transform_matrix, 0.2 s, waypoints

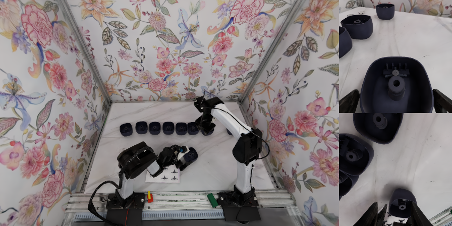R 345 -142 161, 0 -3 -100, -76 -65 1, 46. L 236 -42 49, 36 -86 -36, -92 -39 1, 96. Camera -126 75 910, 64 -1 -77, -2 -100 0
right matrix: 0.650 -0.760 0.004 0.345 -0.760 -0.650 -0.027 -0.142 0.024 0.015 -1.000 0.161; gripper: 0.046
left matrix: 0.145 -0.921 0.361 0.236 -0.329 -0.388 -0.861 -0.042 0.933 0.006 -0.359 0.049; gripper: 0.096

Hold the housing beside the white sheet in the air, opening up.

right matrix: 0.649 -0.761 0.007 0.345 -0.760 -0.649 -0.026 -0.142 0.024 0.012 -1.000 0.160
left matrix: 0.146 -0.924 0.352 0.236 -0.332 -0.381 -0.863 -0.041 0.932 0.009 -0.363 0.048; gripper: 0.087
